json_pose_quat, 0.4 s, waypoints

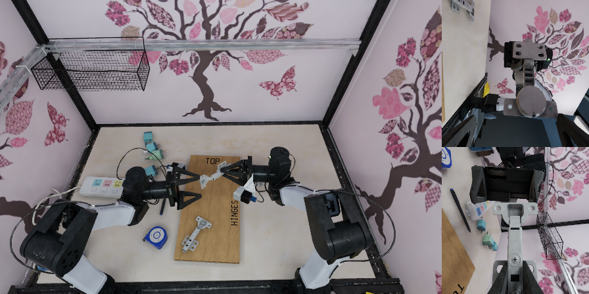R 331 -66 206, 10 99 -4, 14 2 99, 16. L 281 25 195, 7 -100 -1, 21 1 98, 90. Camera -118 -52 883, 63 0 -77, -2 -100 -1
{"right": {"position": [0.331, -0.066, 0.206], "rotation": [0.013, -0.087, -0.716, -0.693], "gripper": 0.016}, "left": {"position": [0.281, 0.025, 0.195], "rotation": [0.702, 0.703, 0.099, -0.049], "gripper": 0.090}}

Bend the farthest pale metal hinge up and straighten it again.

{"right": {"position": [0.329, -0.064, 0.202], "rotation": [0.023, -0.087, -0.717, -0.691], "gripper": 0.000}, "left": {"position": [0.289, 0.011, 0.206], "rotation": [0.709, 0.699, 0.090, -0.028]}}
